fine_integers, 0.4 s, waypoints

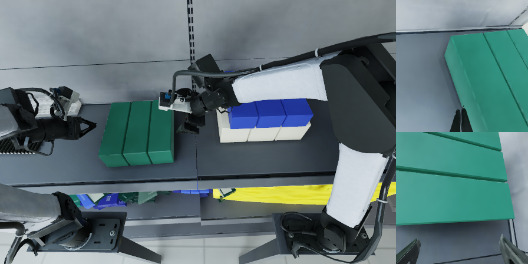R 327 71 93, 21 66 -73, 95 4 31, 91. L 298 349 86, 62 -43 -65, -28 -90 33, 0. Camera -83 2 571, 59 1 -80, 1 -100 -1
32734,7088,9307,-17371,-20350,-9824,9090,29832,34913,8647,25186,-2014,9989,0

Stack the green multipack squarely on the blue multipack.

32682,7380,5792,-17612,-20501,-8725,9177,29898,34476,5139,24997,-1328,8573,0
